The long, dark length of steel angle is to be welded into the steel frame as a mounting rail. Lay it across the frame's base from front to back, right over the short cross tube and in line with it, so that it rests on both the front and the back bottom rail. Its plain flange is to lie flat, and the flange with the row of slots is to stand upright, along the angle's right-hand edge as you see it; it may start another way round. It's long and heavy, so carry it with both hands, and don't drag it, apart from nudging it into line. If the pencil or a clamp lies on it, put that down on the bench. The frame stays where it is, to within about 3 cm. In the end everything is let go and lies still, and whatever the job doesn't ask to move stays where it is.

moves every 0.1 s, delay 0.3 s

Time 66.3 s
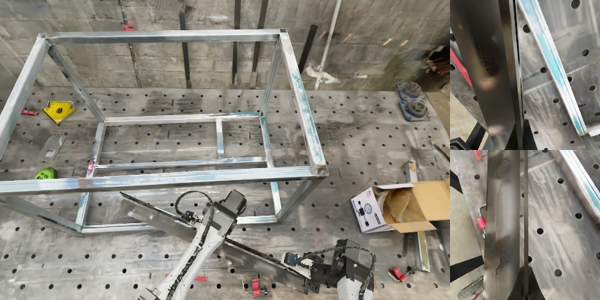C561 R556725261446582520541505591003 L496718290487599505546502589004

R472492508506523503498 L499494551517517520497
R473491514507524503498 L502494555519517519497
R473491517507524502498 L504493558521517518497
R473490523509524502498 L507492562523518516497
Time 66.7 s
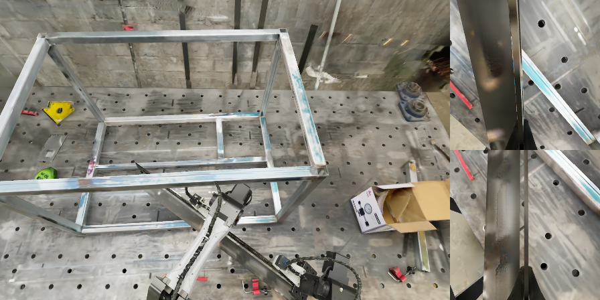C561 R548724258451581531560507579003 L496716299476596514564504577003

R474489528511524501498 L510490565525518515497
R475489533512525500498 L513487568527518512497
R475487538514525500498 L515484571529518511497
R476486541515524499498 L515482570530516508497
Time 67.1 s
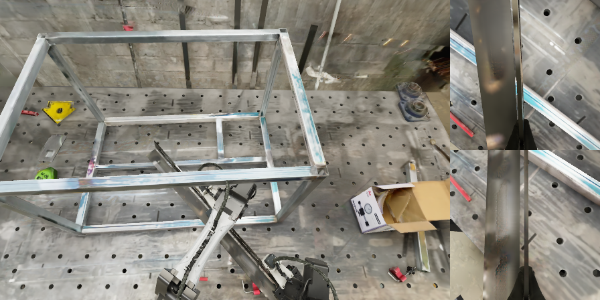C561 R538725257457582537576510565003 L496717309469591527579509561004

R479486541516522499497 L515480566530514506497
R483486540516519499497 L514481560528510505497
R490485535516514499497 L510479548525504503497
R492482536518512499497 L508475545525502502497
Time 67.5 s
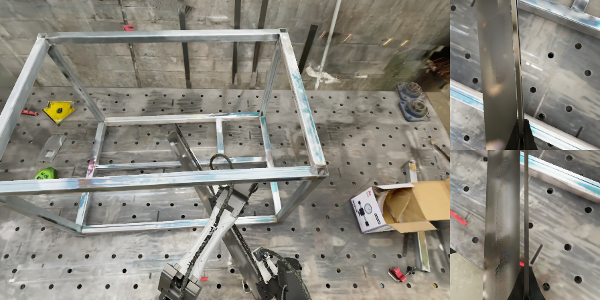C561 R530726261467583545588509548003 L499719321472586543591509541004

R492481534517511499497 L507475542524501502497
R491480534517511500497 L506476542524501502497
R492478534517510500497 L504474541524500501497
R494476534518509499497 L504473540524499501497
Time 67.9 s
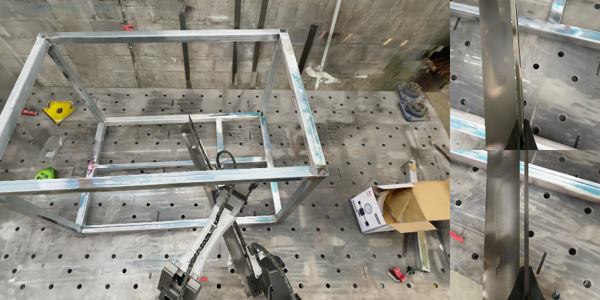C561 R526727264473584548592507539003 L501720327476583551595508531004

R494474534518508499497 L504471539524499500497
R493472535519508499497 L503467540524498500497
R494471535519508499497 L503467540524498499497
R496471533519507499497 L502466537523497499496
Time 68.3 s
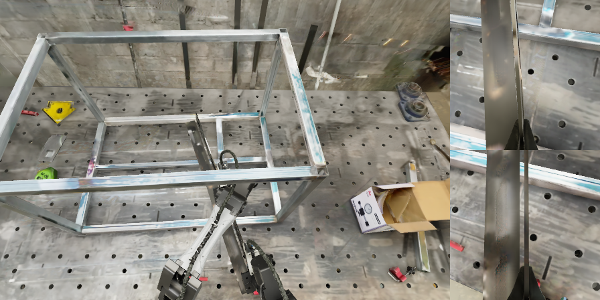C561 R523729266476584548594508533003 L502722330478581554596509526004

R498471531519505499497 L502468534522496498496
R500472529518504499497 L501469531521494498496
R501472529518504499497 L501470530521494498496
R501472528518504499497 L501470530521494498496
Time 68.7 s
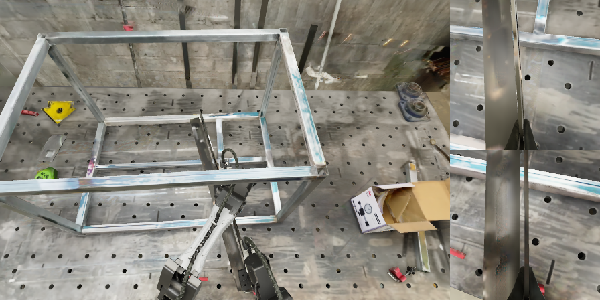C561 R522729267478584549595507530003 L503721332480579557597509522004

R501472528518504499498 L501470530521494498496
R501472528518504499497 L500470529520494498496
R500472527517503499497 L499471528519493498496
R498473526517502500497 L497472526518493498496
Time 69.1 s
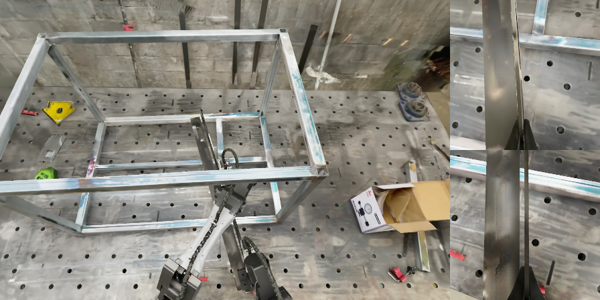C561 R522729268479584550595507529003 L503721333480579558597508522004

R497474524516502501497 L494474525517493498496
R496476522515501502498 L493477522515493498496
R495477519513500502498 L494481519513493498496
R494480516511500503498 L494486515510494498496
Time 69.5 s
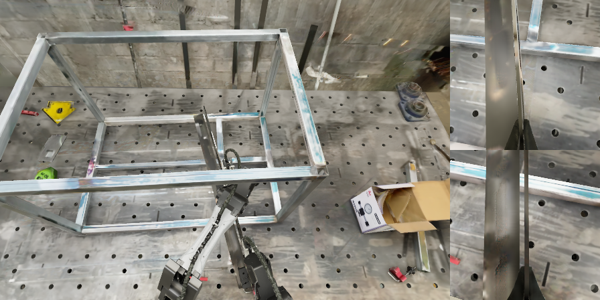C561 R523728269482583553596503527003 L506719335481575563598507521004

R495484512509500503498 L495491512507495497496
R496488508506500503498 L497496508504496497497
R496491505505499503498 L497499505502497497497
R497493503503499503498 L498502503501498497497
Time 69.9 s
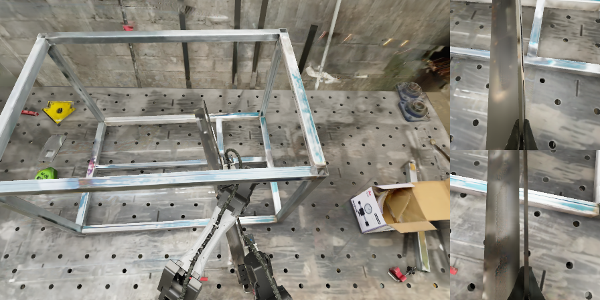C561 R523725273483579559596500527003 L505714338479569569597505524004

R497496501 L499504501500498497497
R498499499 L501505499
R498502498 L502506498
R499503498 L502506498
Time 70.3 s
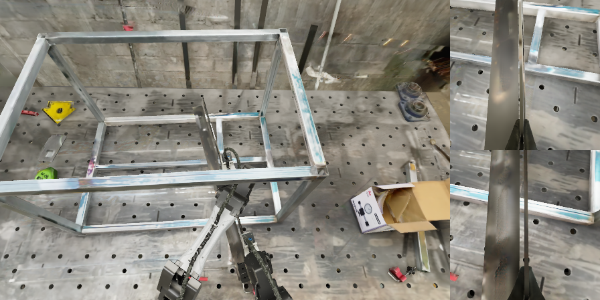C561 R522722275482575563596500528003 L504713340478567571596503526004

R499503498 L502506498
R499503498 L502506498
R499503498 L502506498
R499503498 L502506498
R499503498 L502505498
R499502498 L502505498
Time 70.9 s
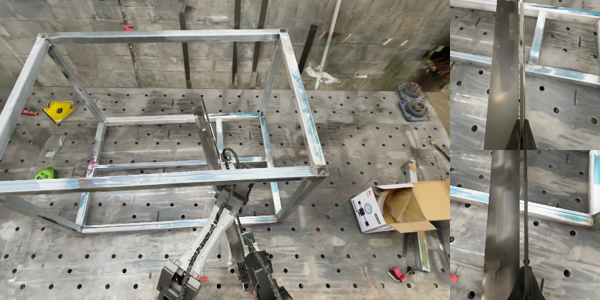C561 R522722275482575563596500528003 L504713340478567571596503527003

R499502499 L503504499
R499502499 L503504499
L503502499
L503502499
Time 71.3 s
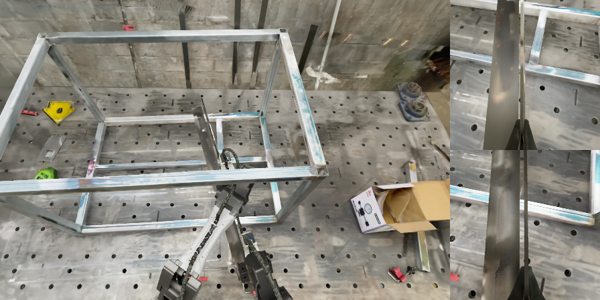C561 R522722275481576563596500528003 L504713340478567570596503528003

L503502499
L503502499
L503502499
L503502499
L503502499
L503502499
L502502499
L502502499
R491508509500506500498 L505509511499506500498
R481515518499511500498 L508516523498511500498
R475520526500515499498 L510521532499515499498
R474524530499516498498 L511526536498517499498
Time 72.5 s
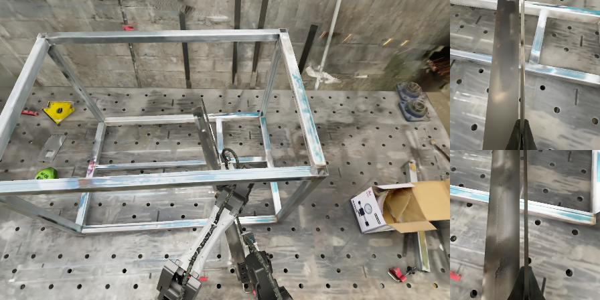C561 R521722275481576563596502527003 L504714340478567570596503527003

R478522529500515497498 L512522533499516498498
R483516527501513497498 L514512529501515497498
R492513520502510496498 L514508520502512496498
R498511514502507496498 L513505513502509496498
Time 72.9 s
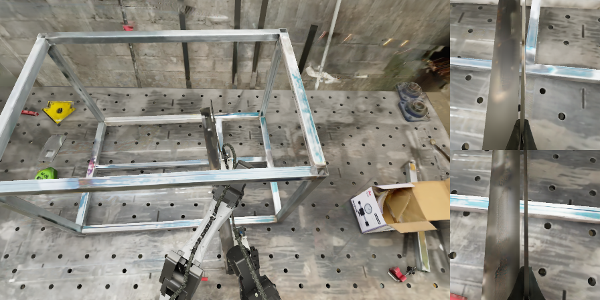C561 R512731281488578561599504514003 L504725348485571568599506516003

R503509511502505495498 L513504510502507496498
R504510510501504495498 L513506508501505496498
R505509508501504494498 L512507506501505496498
R505509507501503494498 L511507505500504496498
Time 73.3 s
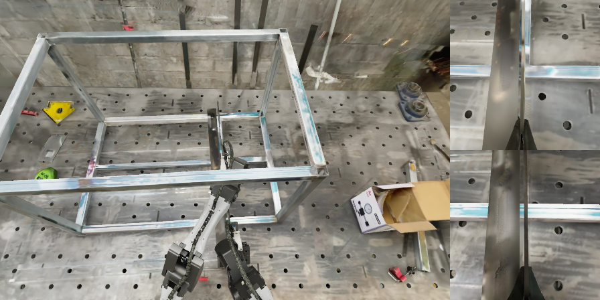C561 R509735284490579561599505509003 L504730352489572568599506509003

R506508507501503494498 L510505505501504496498
R505508507501503495498 L510505505501503496498
R506509507500502494498 L510507505500503496498
R506510506500502494498 L510509504500503496498
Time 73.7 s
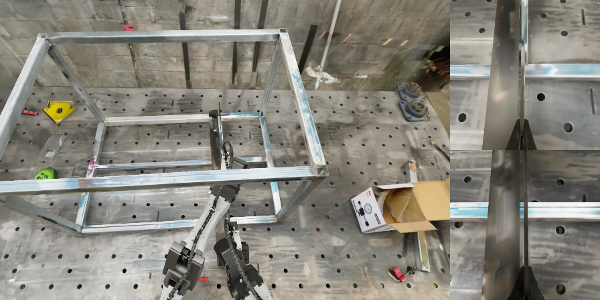C561 R509737285491580560600505508003 L504733353490573568599505508003

R506509506500502494498 L510508504500503496498
R506506506501502495498 L509504503500503496498
R507505505500502495498 L509503503500503496498
R507505505500502495498 L510503503500503496498
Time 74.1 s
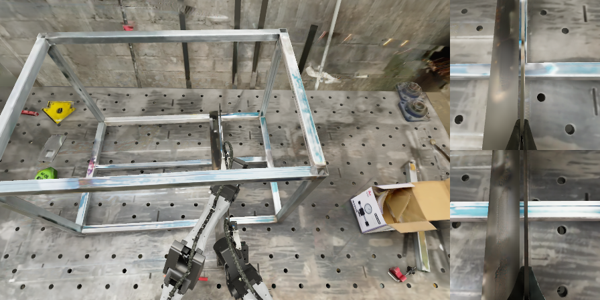C561 R509739285492580559600505507003 L504735353491573567600505508003

R507505505500502495498 L510503503500503496498
R507505505500502495498 L510503503500503496498
R507504504500502495498 L509503502500503497498
R506503503500502495498 L508502501500502497498
R506501501500501496498 L505501500
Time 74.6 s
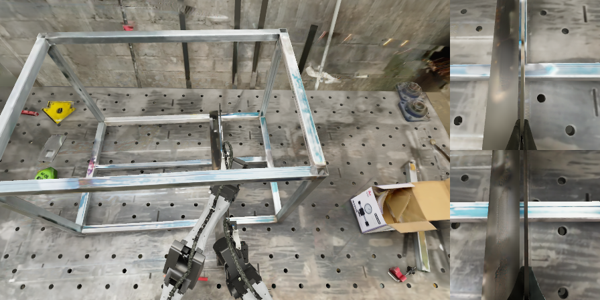C561 R509739286492580560600504507003 L505735354492573568600505508003

R505501500500501497498 L504501499
R505501499 L502501498
R504500499 L502500498
R504500499 L501501498
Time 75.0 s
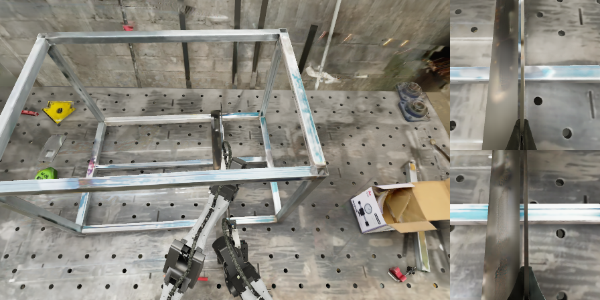C561 R509740286494580560600502507003 L505736354494573568600502506003

R504500499 L501501498
R503501499 L501501498
R503501499 L500501498
R503501499 L500501498
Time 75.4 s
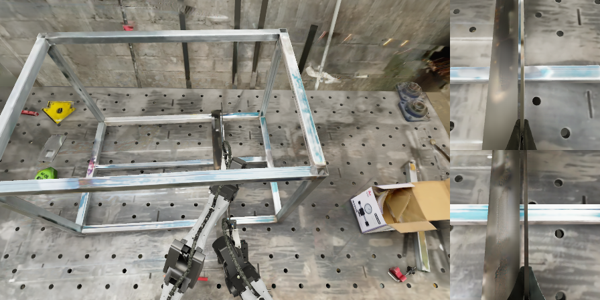C561 R509740286495580560600501507003 L506735355495573568600501506003

R503501499 L500501498
R503501499 L500501498
R502501499 L500501498
R502501499 L500501498
R502501499 L500501498
R502501499 L500501498
R502501499 L500501498
R502499499499501499540 L500499498499500501540
R502496499499501499540 L500497498499500501540
R501486483497500501540 L500485486499500501540
R502486460491499503529 L494482472496499501529
R503484443487499503522 L491473459494498501523
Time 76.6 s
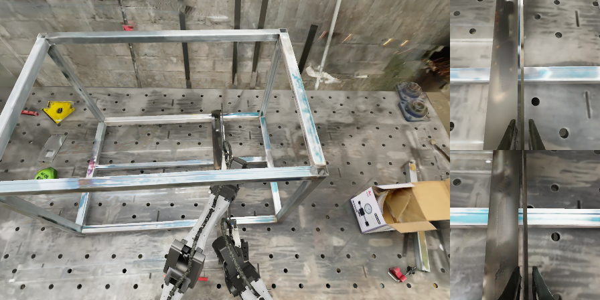C561 R510736290498575566600497506041 L508732355496571571600501505041

R505486435485499502509 L492460455496498500509
R508489436482500500500 L492454456496498499500
R510489440480501499500 L490459458494497499500
R510505453480502499500 L487484470492496500500
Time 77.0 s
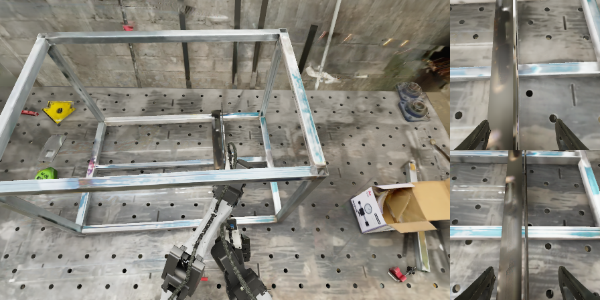C561 R509719285495568573600499508069 L510722347496570572600502503069

R511522462480502498500 L485506479491496501500
R511538469479502497500 L485518487491496502500
R507541472479501498500 L486519489491497501500
R504538474481501499500 L487518490492497501500
